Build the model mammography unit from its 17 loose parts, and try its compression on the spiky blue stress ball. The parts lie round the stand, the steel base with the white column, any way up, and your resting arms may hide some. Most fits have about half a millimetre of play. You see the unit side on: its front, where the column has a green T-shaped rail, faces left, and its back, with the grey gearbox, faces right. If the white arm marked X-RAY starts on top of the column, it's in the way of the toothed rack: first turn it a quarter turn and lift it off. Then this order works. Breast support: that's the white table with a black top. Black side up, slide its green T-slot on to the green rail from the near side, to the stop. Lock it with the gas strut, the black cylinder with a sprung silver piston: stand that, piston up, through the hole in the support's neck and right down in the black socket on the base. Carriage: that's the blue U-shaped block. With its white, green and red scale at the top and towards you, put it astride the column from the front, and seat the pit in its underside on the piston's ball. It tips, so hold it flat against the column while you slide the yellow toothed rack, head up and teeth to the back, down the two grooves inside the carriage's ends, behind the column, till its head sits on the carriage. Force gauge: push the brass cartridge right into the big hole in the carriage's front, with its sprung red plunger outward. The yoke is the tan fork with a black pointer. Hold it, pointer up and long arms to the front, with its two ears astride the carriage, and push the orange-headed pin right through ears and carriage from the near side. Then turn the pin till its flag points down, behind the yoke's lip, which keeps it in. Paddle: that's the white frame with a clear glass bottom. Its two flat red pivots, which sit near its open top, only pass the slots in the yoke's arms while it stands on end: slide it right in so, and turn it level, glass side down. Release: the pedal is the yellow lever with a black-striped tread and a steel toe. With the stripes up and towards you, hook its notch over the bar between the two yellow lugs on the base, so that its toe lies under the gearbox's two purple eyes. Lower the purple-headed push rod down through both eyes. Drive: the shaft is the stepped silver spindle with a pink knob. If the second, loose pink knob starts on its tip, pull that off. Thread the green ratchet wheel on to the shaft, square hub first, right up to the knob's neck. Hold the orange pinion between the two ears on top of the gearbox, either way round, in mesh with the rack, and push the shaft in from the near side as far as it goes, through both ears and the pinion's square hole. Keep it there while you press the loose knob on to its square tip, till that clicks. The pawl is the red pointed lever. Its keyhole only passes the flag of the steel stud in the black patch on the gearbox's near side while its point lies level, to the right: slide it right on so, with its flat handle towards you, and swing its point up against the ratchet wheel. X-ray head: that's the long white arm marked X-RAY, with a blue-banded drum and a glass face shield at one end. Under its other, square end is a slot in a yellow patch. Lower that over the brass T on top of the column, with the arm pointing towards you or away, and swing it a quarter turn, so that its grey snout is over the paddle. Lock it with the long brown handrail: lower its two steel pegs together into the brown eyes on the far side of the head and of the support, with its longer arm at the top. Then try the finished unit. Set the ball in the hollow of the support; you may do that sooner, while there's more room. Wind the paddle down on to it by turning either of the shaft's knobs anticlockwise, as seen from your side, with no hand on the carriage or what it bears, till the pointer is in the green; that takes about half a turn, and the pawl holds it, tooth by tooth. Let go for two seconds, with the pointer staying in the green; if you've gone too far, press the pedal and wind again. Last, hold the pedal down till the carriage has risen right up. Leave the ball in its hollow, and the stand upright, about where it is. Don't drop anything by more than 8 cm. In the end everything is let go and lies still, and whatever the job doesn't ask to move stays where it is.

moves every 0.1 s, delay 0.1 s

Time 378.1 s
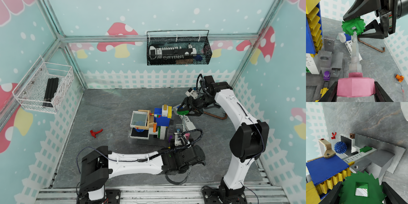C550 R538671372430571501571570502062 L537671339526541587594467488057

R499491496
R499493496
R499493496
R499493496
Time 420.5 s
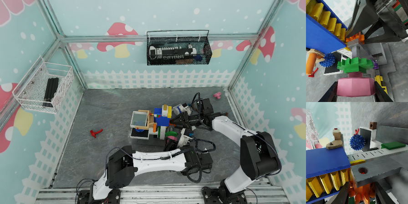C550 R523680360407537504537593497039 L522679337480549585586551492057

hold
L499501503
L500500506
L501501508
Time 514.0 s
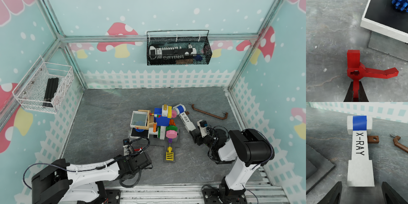C550 R563713371454537580587500550064 L472711330493573567597488523008

L539485506527496500493
L532486506525496500493
L533486508525498500493
L534485509525500501493
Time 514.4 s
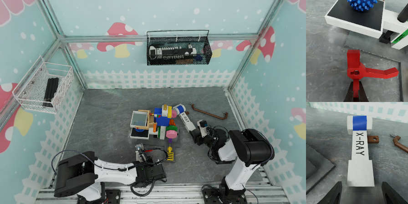C550 R563713371454537580587500550064 L487709329494560580598487518008

L533487509524501502493
L536487510522503502493
L537487511522504502493
L541488511521506504493
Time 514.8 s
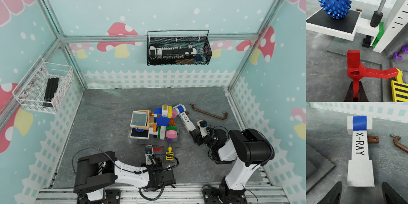C550 R563713371454537580587500550064 L498708331496546589598485512008

L531490509517504503493
L532489509517504504493
L535487511518504504493
L541488512519505505493
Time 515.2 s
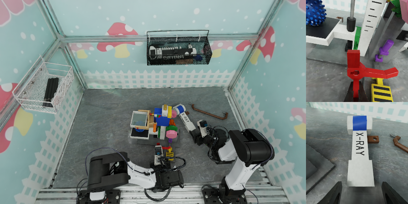C550 R563713371454537580587500550064 L510707333502535594599487503008

L531490509516503503493
L528485510517501503493
L525482511518500502493
L525482511518499503493
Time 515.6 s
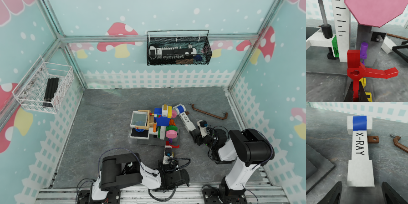C550 R563713371454537580587500550064 L521706336507523597600492494008

L520483509516498502493
L513482511513497500493
L506483512511496499493
L500487513509495499493
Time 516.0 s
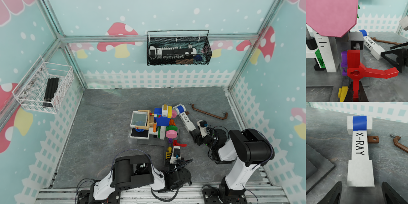C550 R563713371454537580587500550064 L529703339510510599599497490008

L498492511508495500493
L498494510506496500493
L498495509506497499493
L498496509505497499493
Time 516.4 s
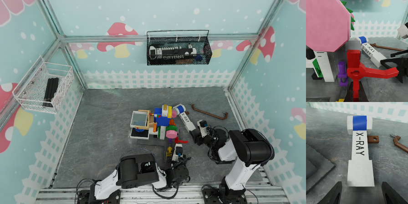C550 R563713371454537580587500550064 L531700342508503600600499492008

L498499507504498499493
L497501504503498499493
L497502502
L497503501
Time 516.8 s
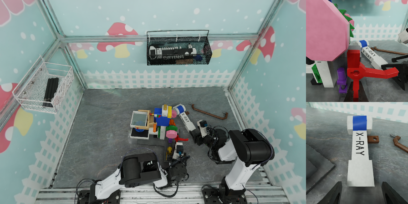C550 R563713371454537580587500550064 L531699344507500600600499493008

L496505501
L496505501
L496505501
L496503500
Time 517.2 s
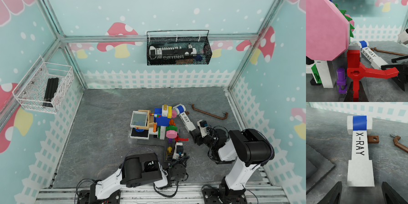C550 R563713371454537580587500550064 L531699344506499600600498494008

L497501500
L498502500
L498502500
L499503500
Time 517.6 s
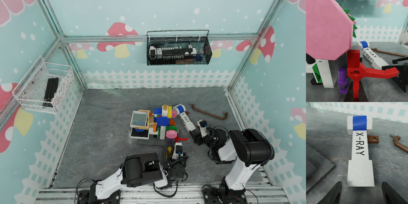C550 R563713371454537580587500550064 L531699344505499600600497495008

L499502500
L499502500
L499502500
hold
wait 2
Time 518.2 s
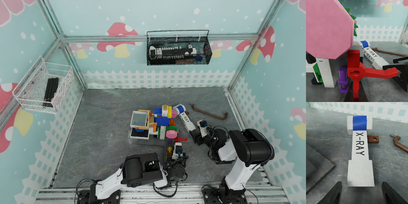C550 R563713371454537580587500550064 L530699344505499600600497495008

hold
L499502500499501501493
L499502500499502502493
hold
L501497500
L503495500
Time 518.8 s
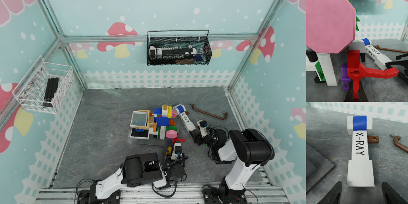C550 R563713371454537580587500550064 L529701344505500600600501495008

L503494500501502498493
L503494500501502498493
L502494500
L501495500
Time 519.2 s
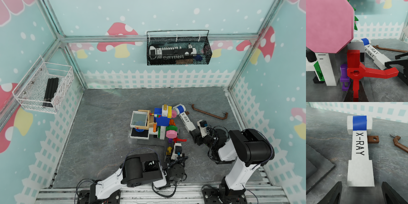C550 R563713371454537580587500550064 L529701344506500600600501494008

L500495500
L500495500
L500496500
L500497500
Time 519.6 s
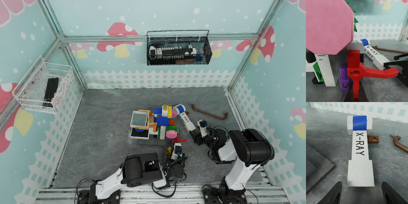C550 R563713371454537580587500550064 L530701344507499600600500493008

L500497500
L500498500
hold
hold
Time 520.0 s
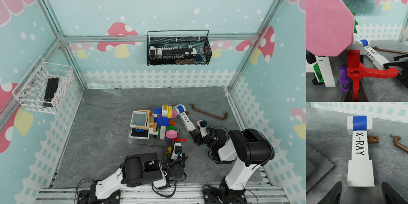C550 R563713371454537580587500550064 L530700344507499600600500493008

hold
L500500501
L500500503
L501500504
L501500505
L502500505
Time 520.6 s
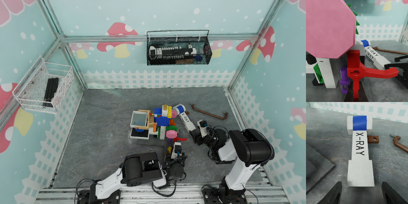C550 R563713371454538580587500550064 L529700345506499600600500494008

L503500506
L503500507
L504500508
L504500507
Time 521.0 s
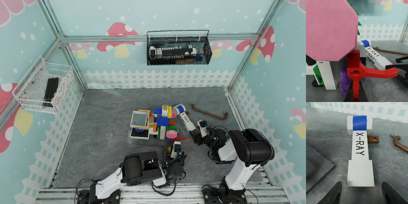C550 R563713371454538580587500550064 L529700346506499600600500494008

L504500507
L504500507
L504500507
L504500507
L504500507
L504500507
L504500507
L504500507
L504500507
L504500507
L504500507
L504500507
L504499505
L503499503499500500493
L503499505499500495493
L503498507499500491493
L503498508499500496493
L501498509500499503493
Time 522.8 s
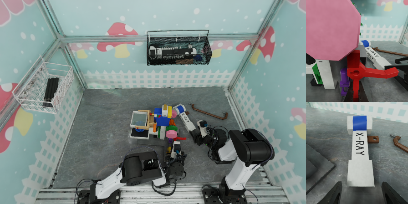C550 R563713371454538580587500550064 L529700346506499600600496494008

L500498510500499509493
L499498510501499513493
L501498511500499507493
L502498512500500499493
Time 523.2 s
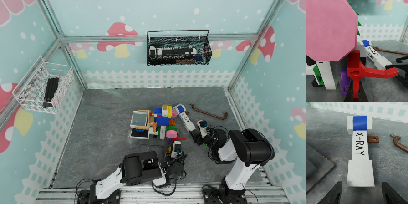C550 R563713371454538580587500550064 L529700346506500600600500494008

L502499511
L502499511
L502499511
L502499511
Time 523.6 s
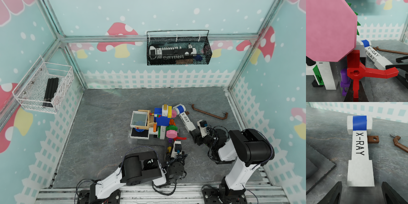C550 R563713371454538580587500550064 L529700346506500600600500494008

L501499511
L501499511
L501499511
L501499510
L501499510
L501499510
L501499510
L501499510
L501498510
L502499507
L502499504500501499493
L504500504
L505502503
L507500503
L508499502
L506498503
L504497504
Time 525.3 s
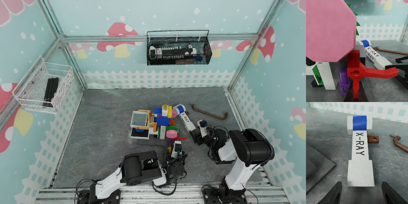C550 R563713371454538580587500550064 L530700346506500600600500494008

L501499504
L498500503
L500500498
L501499495
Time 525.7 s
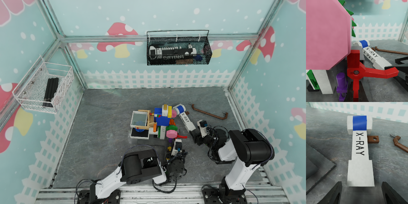C550 R563713371454538580587500550064 L531700349509500600600501491008

L501499494
L501500495
L501500495
L501499495
L501499494
L501499495
L499500497
L499500497
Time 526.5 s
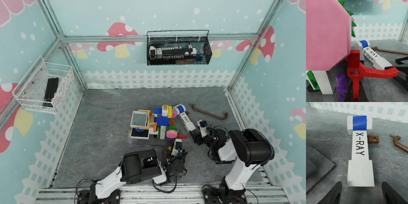C550 R563713371454538580587500550064 L531700349508500600600501492008

L499500497
L499499498
hold
hold
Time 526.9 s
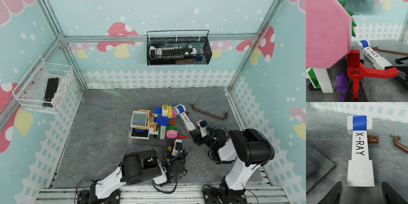C550 R563713371454538580587500550064 L531700348507500600600501493008

hold
L500500503
L500500505500500500493
L501500508
L502499509500500499493
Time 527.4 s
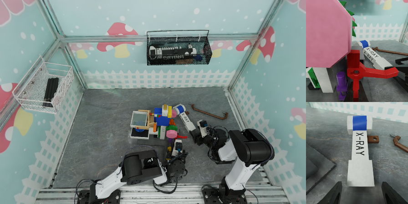C550 R563713371454538580587500550064 L531700348507500600600500493008

L503499508
L502499507
L502499507
L502499507
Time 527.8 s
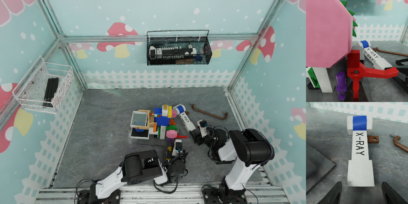C550 R563713371454538580587500550064 L531700348506500600600499494008

L502499507
L502499507
L502499506
L502499505
L502500502
hold
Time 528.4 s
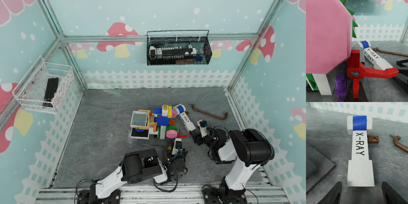C550 R563713371454538580587500550064 L531700350506500600600499494008

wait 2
L501500501
L500501501
L500500502
L500500502
L500500502499501500493
